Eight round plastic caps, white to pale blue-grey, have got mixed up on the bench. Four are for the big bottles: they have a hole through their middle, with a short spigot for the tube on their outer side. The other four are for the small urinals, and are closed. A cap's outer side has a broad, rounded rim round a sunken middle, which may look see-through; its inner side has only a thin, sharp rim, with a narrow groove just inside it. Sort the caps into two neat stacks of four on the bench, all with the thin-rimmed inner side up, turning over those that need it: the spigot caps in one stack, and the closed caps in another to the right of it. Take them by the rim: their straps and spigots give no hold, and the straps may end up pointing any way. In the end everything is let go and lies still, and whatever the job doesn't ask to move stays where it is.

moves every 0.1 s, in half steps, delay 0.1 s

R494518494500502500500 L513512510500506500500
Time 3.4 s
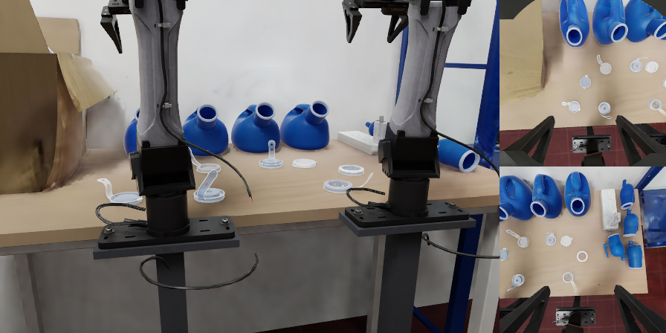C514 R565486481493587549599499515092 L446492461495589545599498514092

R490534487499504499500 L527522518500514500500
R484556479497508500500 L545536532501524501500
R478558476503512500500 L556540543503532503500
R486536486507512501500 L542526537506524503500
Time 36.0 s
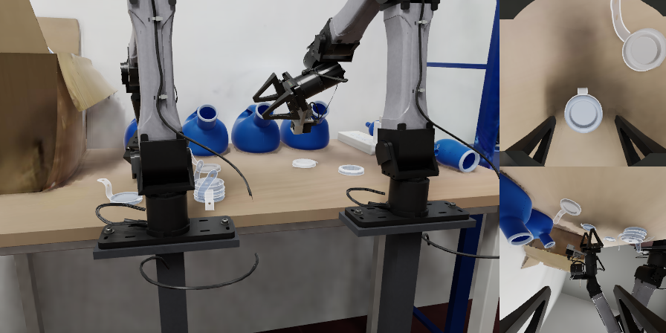C514 R505525483410542494520531407090 L448561475503591541600501492089

L500496503
hold
hold
hold
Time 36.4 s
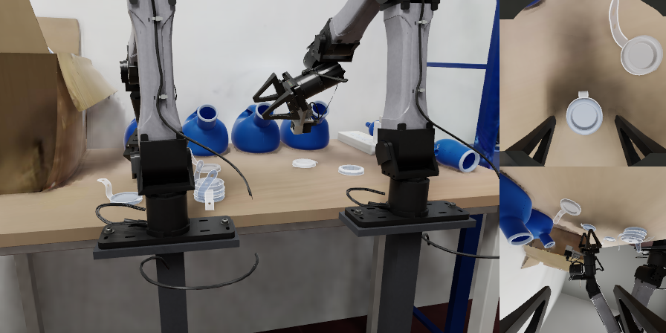C514 R505525483410542494520531407090 L447560476503591542600500491089

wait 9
L498516496
L496530493
L496532493
L498528496
L503520497
L503516497
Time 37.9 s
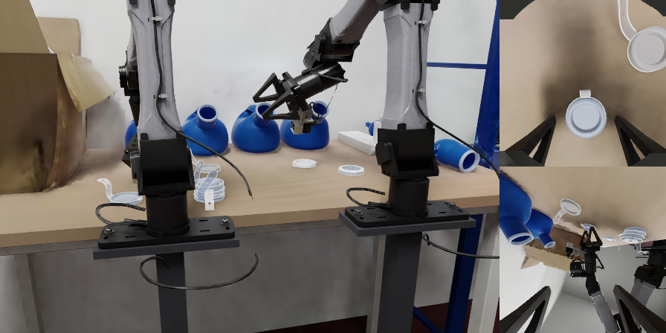C514 R505525483410542494520531407090 L447563476504591540600500492089

L503512497
L503512497
L504512496
L503512494
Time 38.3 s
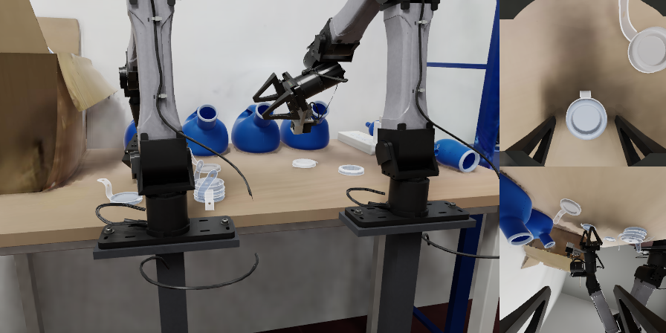C514 R505525483410542494520531407090 L447563476503591541600500492089

L504510496
L501506499
L500502503503500500461
L500500503503500500461
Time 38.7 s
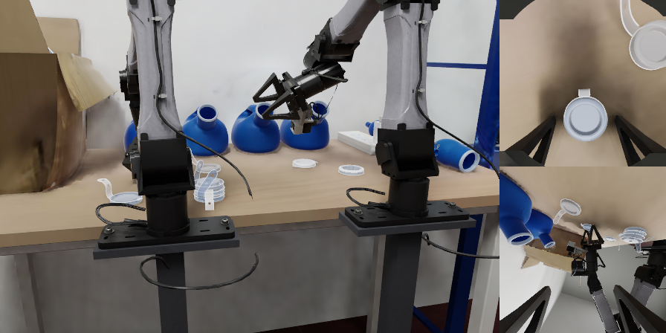C514 R505525483410542494520531407090 L447564475503591542600500491079

L500500500500500500479
L501500499500500500488
L501500499500500500488
L501500499500500500488
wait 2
L500480503
L499460504
L506430511
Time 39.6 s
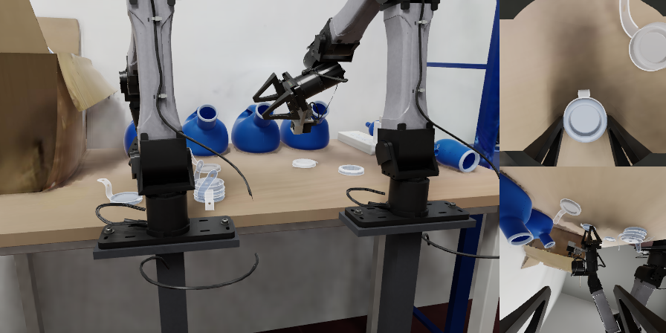C514 R505525483410542494520531407090 L447565475504591542600500491062

L512400517
L524396518503498491490
L541414509501496482490
L558440495496494463490
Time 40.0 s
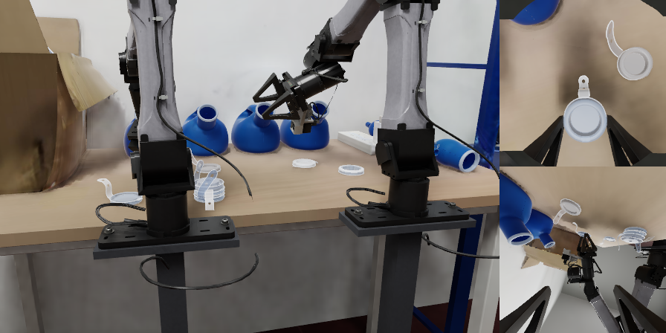C514 R505525483410542494520531407090 L447554479504589545600500491062

L565450490493490452490
L568446496497490445490
L569438503502488443490
L568436504503488442490
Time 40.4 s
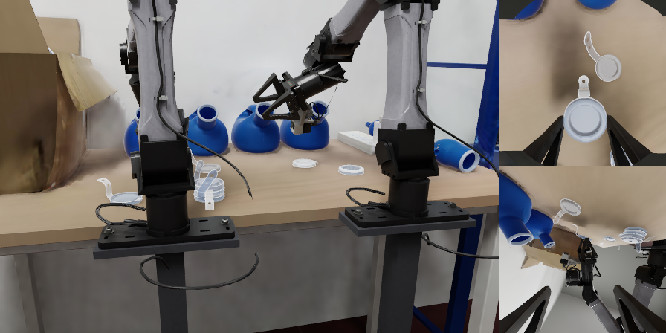C514 R505525483410542494520531407090 L456550478521588543598479495062

L569434506503488439490
L568432507503488439490
L568430507503488439490
L567430506503486439490
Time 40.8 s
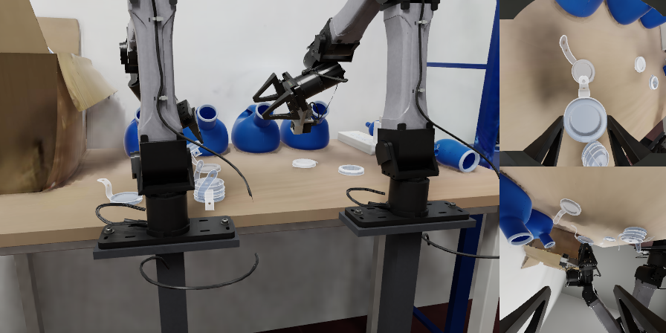C514 R505525483410542494520531407090 L465546478541580544589454500062

L567430506506488439490
L568434504506488439490
L567438506506488439490
L567436509507490438490
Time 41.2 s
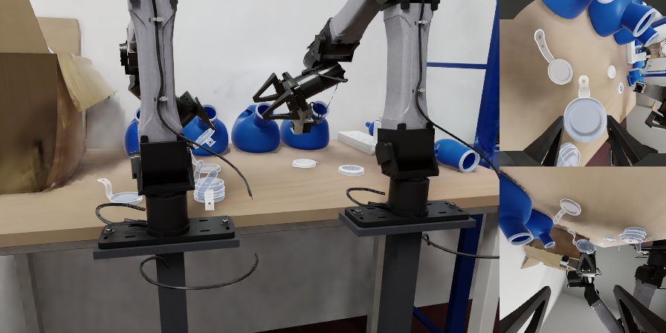C514 R505525483410542494520531407090 L473541478558566548572431508062

L570432511509492439490
L570430514511492439490
L568426516513492440490
L563426519513492440490
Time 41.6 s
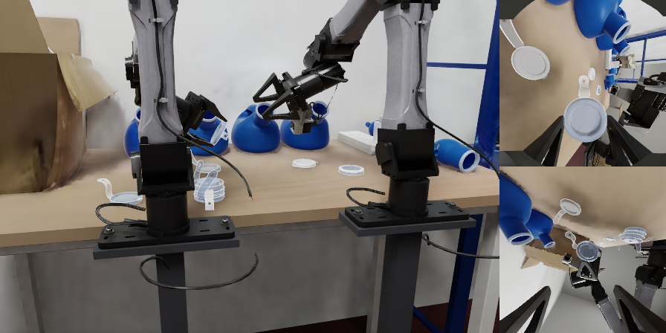C514 R505525483410542494520531407090 L482538478570548552549414513062

L557422521514492442490
L551422522517490442490
L546426522517492444490
L533436521515494456490
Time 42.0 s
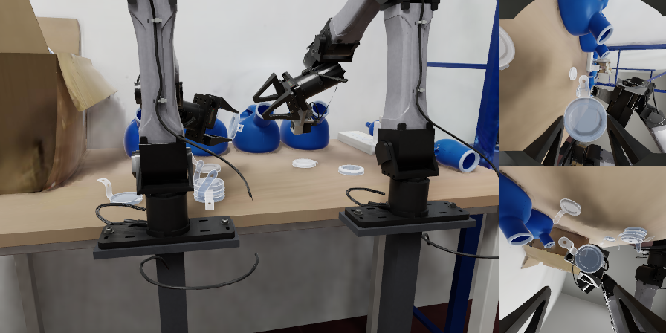C514 R505525483410542494520531407090 L490534479577528558523404516062

L527434521518496464490
L524434518519496471490
L523448514515496476490
L521460512511494483490
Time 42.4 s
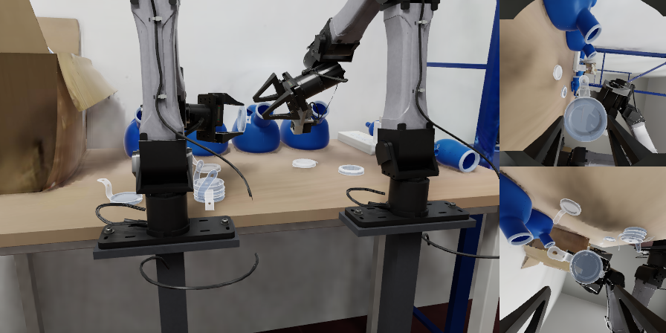C514 R505525483410542494520531407090 L495530480580513559505401514062

L517466514511494488490
L517470514511494494490
L513478515508492497490
L509482514507492498490
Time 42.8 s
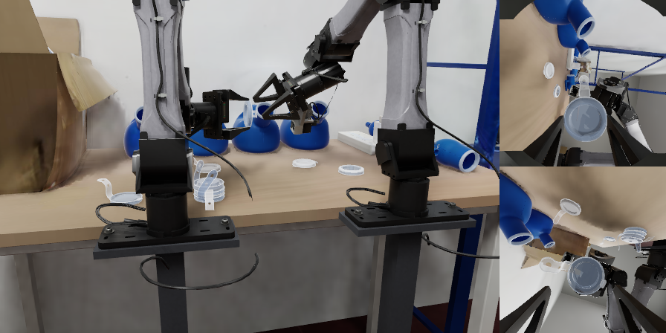C514 R505525483410542494520531407090 L498527480580507559500401511062

L502484513504492498490
L500486511504494498490
L500486511504494498490
L500486511506494500490
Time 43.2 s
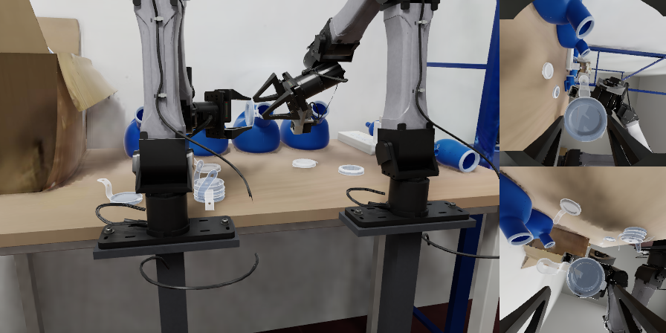C514 R505525483410542494520531407090 L499527481580507560500401512062

L500486508506496500490
L499486507506496500490
L500488506
L500488503
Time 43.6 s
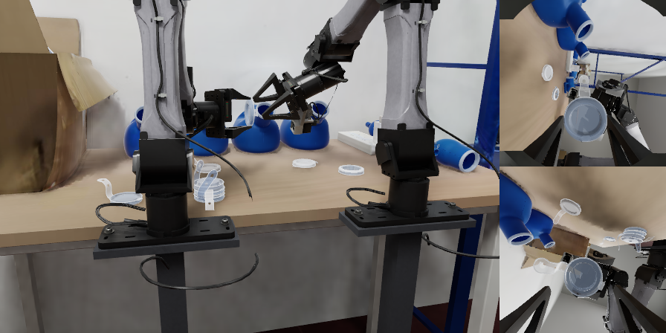C514 R505525483410542494520531407090 L499527482578507562500401511062

L501490501
L500490500
L500492500
L500492500
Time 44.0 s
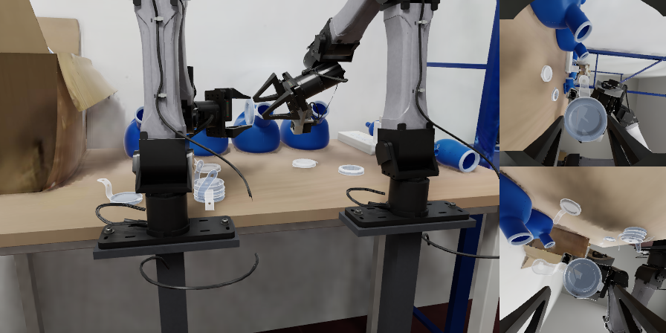C514 R505525483410542494520531407090 L499527482578506562499401510062

L500494500
hold
hold
hold
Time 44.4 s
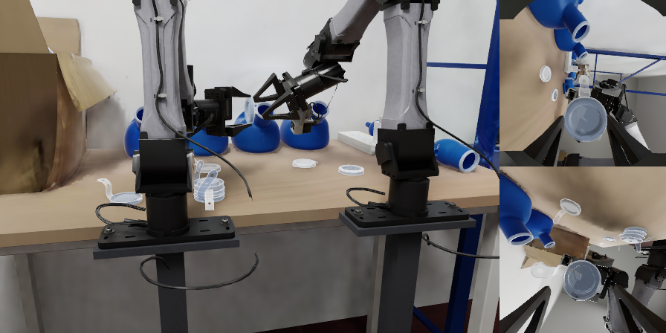C514 R505525483410542494520531407090 L499526482578505562499400509062

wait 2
R492502500
R484504499
R480504500
R477504500
R475504501
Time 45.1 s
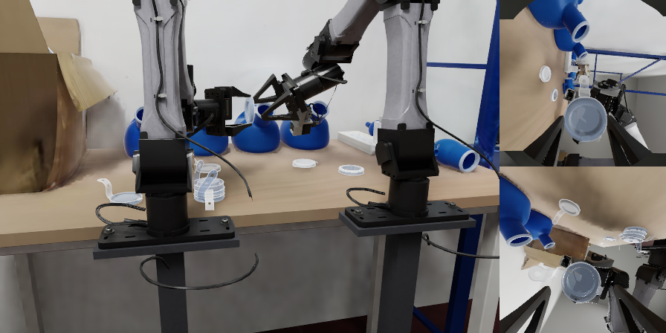C514 R504526483409542494520530407090 L499526482578505562499400509062

R476504502
R476504505
R483502506
R487504507
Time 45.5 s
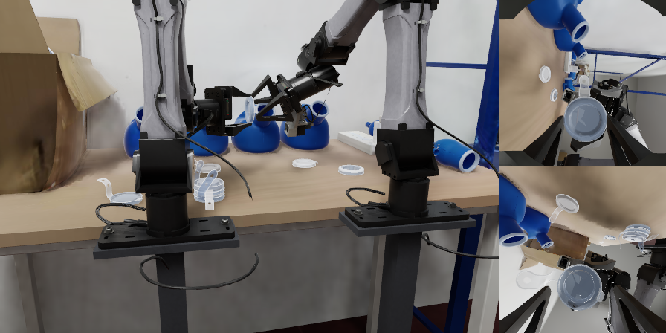C514 R501526482409541493521530407090 L499526482578505562499400509062

R493504507
R494504506
R494504506
R493504504
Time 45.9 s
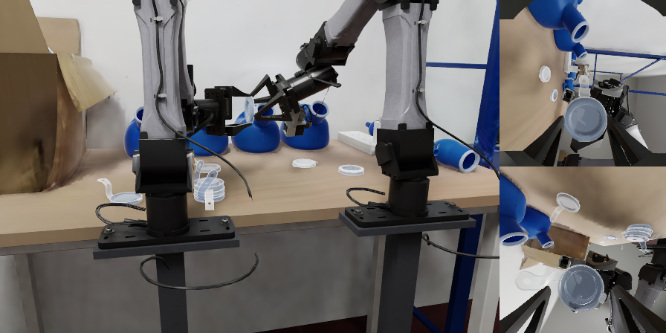C514 R501526482409541493520530407090 L499526482578505562499400509062

R496504504
R497504503
R500502503501502501460
R500502500501502501460
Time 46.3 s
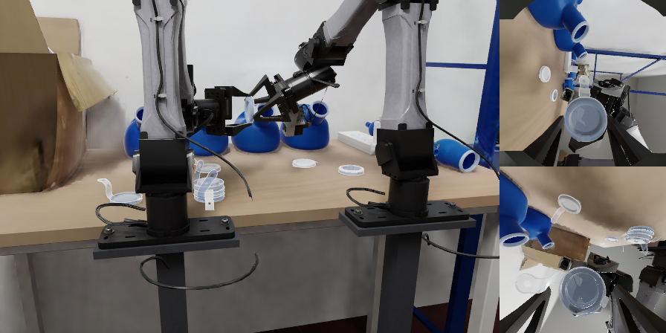C514 R500526483409542494520531407081 L499526482578505562499400509062

R500500500501500501479
R500496500501500501491
R500496500501500501491
R500496500501500501491
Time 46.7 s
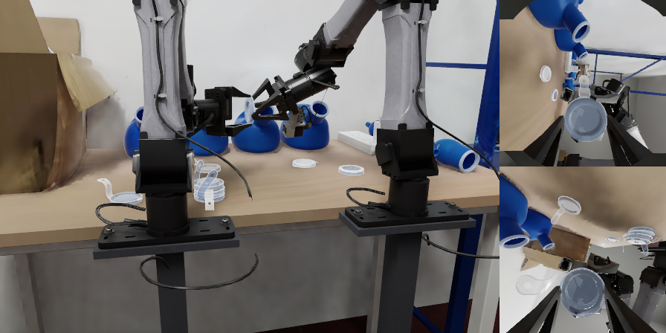C514 R500527483409542495519530407061 L499526482578506562500400510062

R500496500
R500496500
R500496500
R500496500
R500496500
R500496500
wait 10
L500500500501500499529
L500500500500500500529
L500502500500500500519
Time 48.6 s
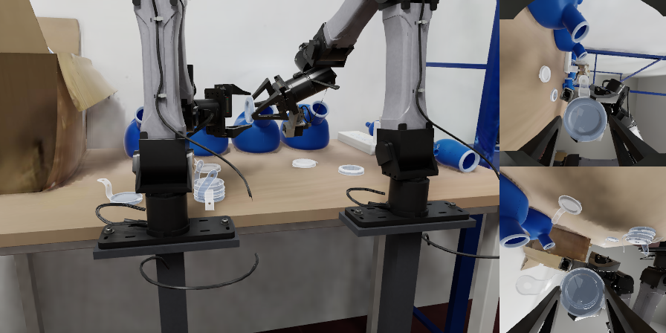C514 R500527483409542495519531407061 L499525482578505562499400509080

L500506500
L500506500
L500506500
R517504497 L480504498
R535508498 L460506492
R535528472 L442522494
R531550450 L433538494
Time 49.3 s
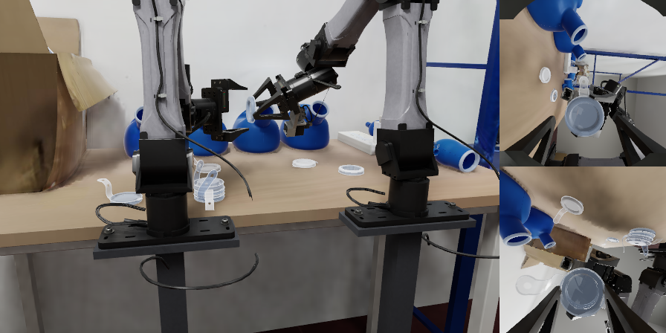C514 R502527484409541496519533407061 L495525482577504563499400508089

R516548446 L455542492497506500500
R508532463507492493490 L474540492503514508500
R502516483520488488490 L487526493509520517500
R502520480528482477490 L487528496516526529500
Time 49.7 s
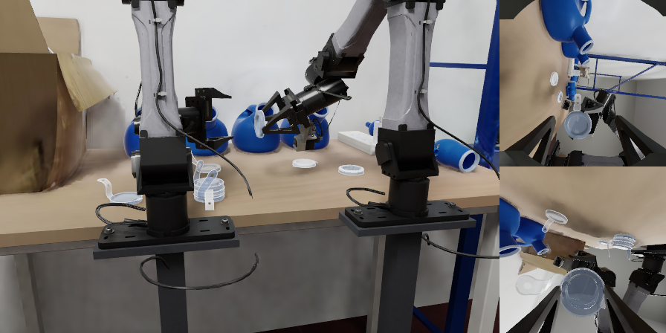C514 R506534476410543495520529406061 L488529483577505563500400508089

R505530474529480467490 L486544495512528537500
R508536472529478458490 L487554490508532541500
R511538474530478454490 L488554483509534542500
R512536476533478451490 L490556476507534542500
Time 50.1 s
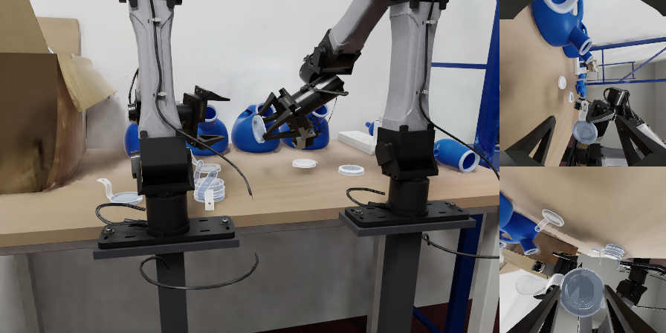C514 R505537472416554493533539414061 L484531487582513556520402494089

R514534480534478450490 L491562466504536542500
R517532483534478450490 L492562462504536542500
R520534485534480450490 L491564461502538544500
R521534487534480450490 L489572459501538545500
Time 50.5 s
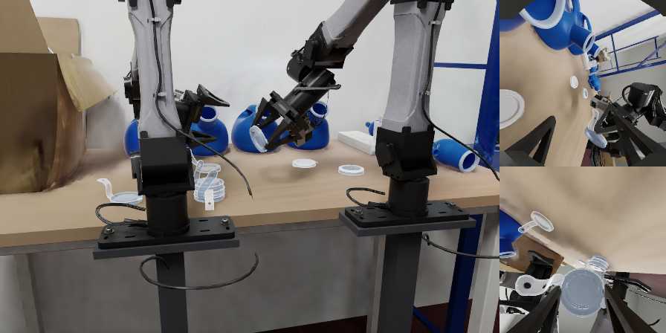C514 R505541467430571493551543426061 L482533489584526547540411479089

R522532485536480448490 L488578455497536544500
R525534485536480448490 L489572451495534543500
R528538485534480447490 L489564454497532541500
R531542485534482447490 L489556462498532540500
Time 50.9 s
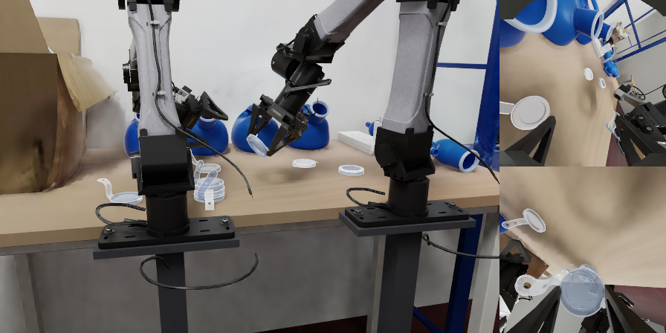C514 R504543464445584500567544441061 L479540490581544538557427463089

R534546485534482444490 L489554468498532540500
R535544487534482444490 L488552472497532538500
R537540494536482446490 L492552473497532538500
R538538498537482444490 L498550476497532538500
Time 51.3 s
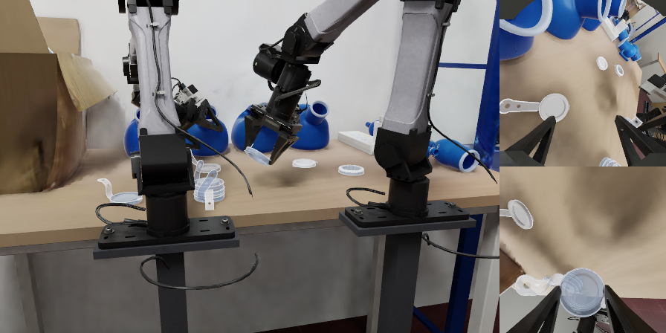C514 R504548460462592508582537456060 L474544492573560534567447449089

R540536499537482444490 L500548477497532538500
R538536503538482443490 L500546480497532538500
R540538505538484443490 L497544483498532540500
R543542508538484440490 L498542484497530541500
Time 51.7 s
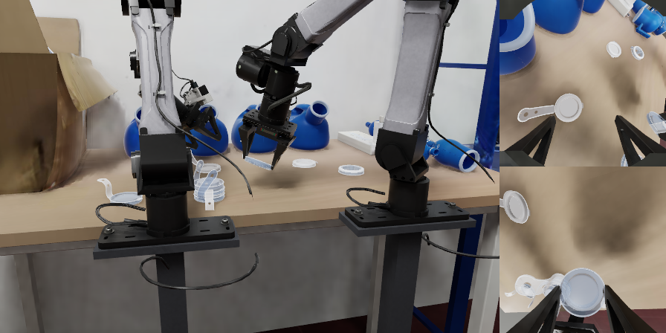C514 R504550457478595520592528471061 L473547494562572531569469435089

R543540510538484440490 L498540484497530541500
R540534516537486444490 L498538487497530541500
R539528518534488450490 L495538487497530541500
R537530522526492461490 L495540487495526537500
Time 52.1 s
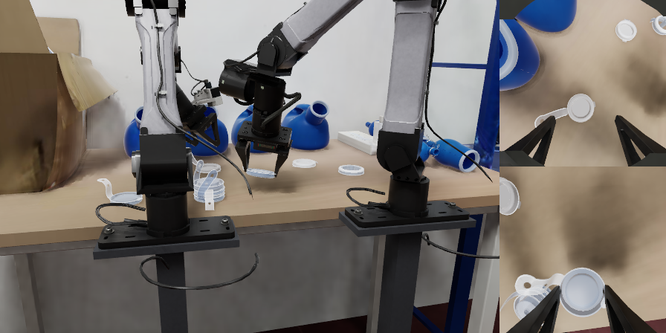C514 R505555455494594533598512483060 L472549498548582531564491424089

R534534522519496471490 L495542487494524533500
R530528521515498478490 L498544487488516521500
R523520519512500481490 L498544487486510512500
R517510519512500484490 L501542487485506505500
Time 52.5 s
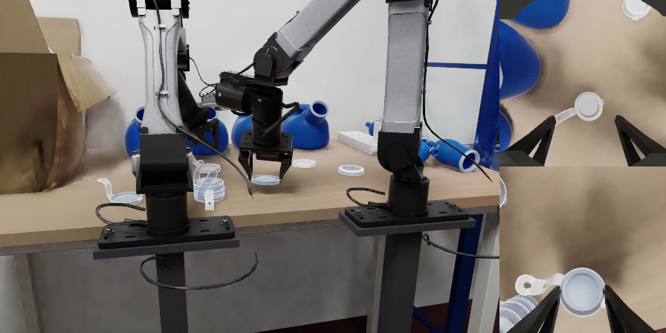C514 R507558455501593537599505486060 L471551500537588530558503418089

R519510518511500483490 L504542487484506502500
R520508517510500484490 L505540489486504500500
R519510515510500484490 L508538489487504499500
R516506515510500487490 L511540486487504499500
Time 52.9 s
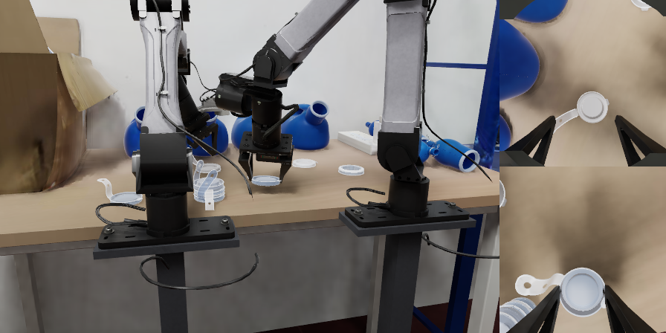C514 R508559456502592539599503486060 L470554501535589529557504418089

R512502511507500490490 L512542484489504497500
R507498507506500494490 L514544483487504496500
R504498504 L514544480486504497500
L514544474484504496500
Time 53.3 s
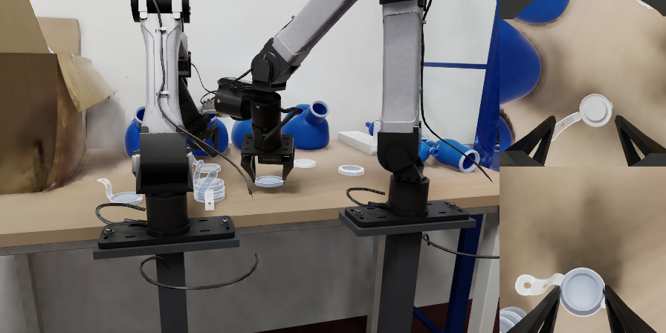C514 R509560458507591542599499486060 L470555502535589530557505418089

L514540471483504498500
L512538470483502498500
L512536470482502496500
L511536469482502496500
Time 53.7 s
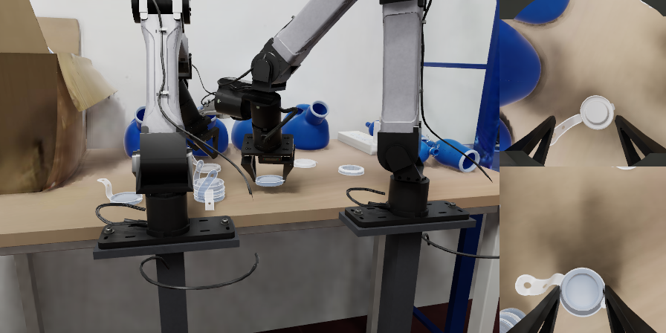C514 R509559458507590543599499486060 L471556503535589530556506418089

L511538469482502496500
L509532470484502496500
L509522473487502496500
L507512479491502497500
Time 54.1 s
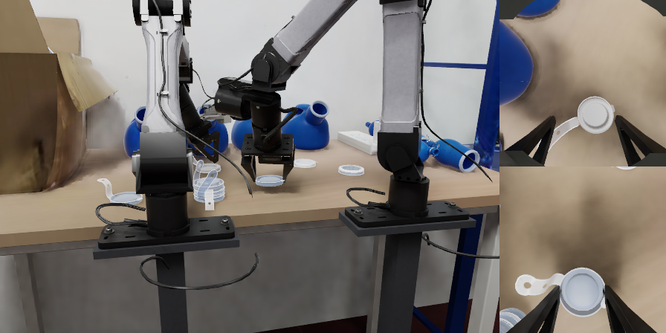C514 R509559458507590543599499486060 L471559502535589527556503417089

L505508480491502497500
L504506484494502497500
L505504489
L504502493
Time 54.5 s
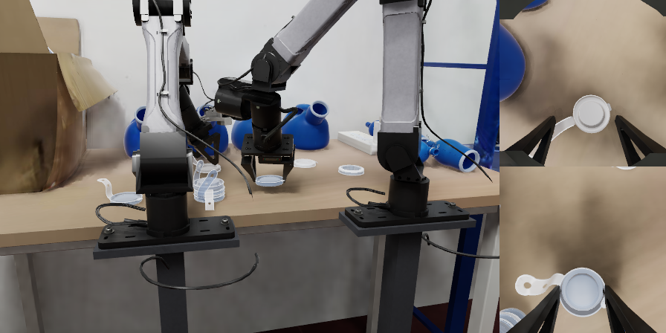C514 R509559458507590543599499486060 L472560500536590525556501417089

hold
hold
hold
hold
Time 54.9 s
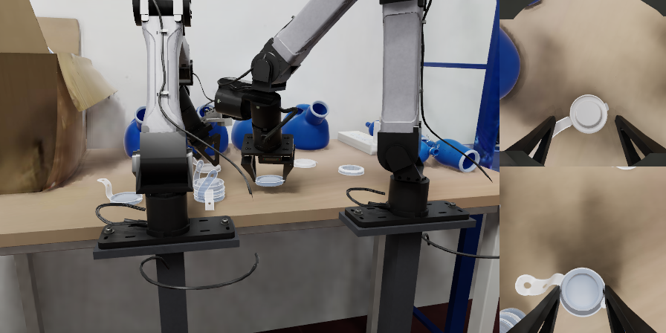C514 R509559458507590543599499486060 L472560499537590524555500417089

hold
R499506501 L503512497
R499512504 L507524493
R499516504 L506526494
R502518504 L502520507
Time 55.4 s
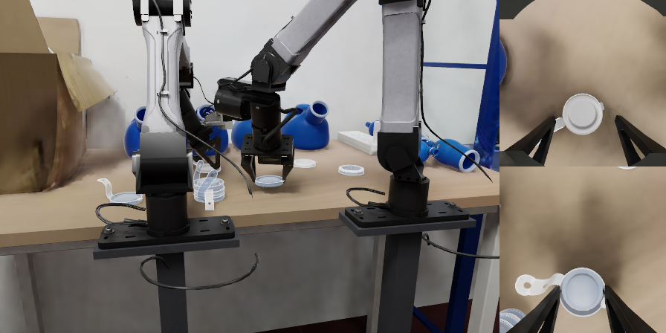C514 R509560458507590543599499486060 L473563496537591520555496416089

R504518501 L499506521509498503500
R506516500 L496502524510498501500
R507514498 L498502520507498501500
R507512498 L496502518507498501500
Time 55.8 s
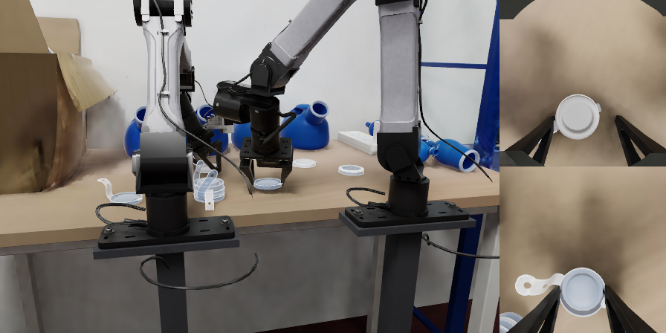C514 R508561459506590543599499487060 L473564496537591520554496416089

R507510498 L496502518507498501500
R507508498 L496502518507498501500
R507508498 L496502516506498500460
R507508498 L497500511504498501460
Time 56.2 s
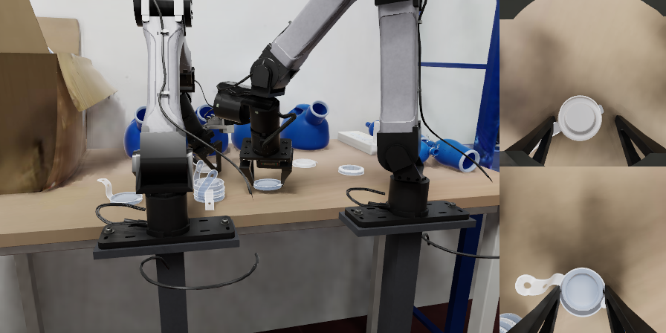C514 R508562459506590543599500487060 L473564497537590522554498416080

R506506500 L497500506501498501480
L497500503501498501489
L499498504501498501489
L497500503501498501489
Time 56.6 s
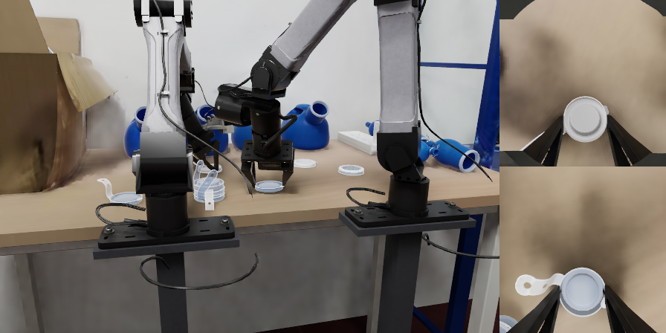C514 R509563458507590542599499487060 L473564498537590523555499416062

hold
hold
R500500500500500500531 L499480501
R500500500500500500531 L499460504
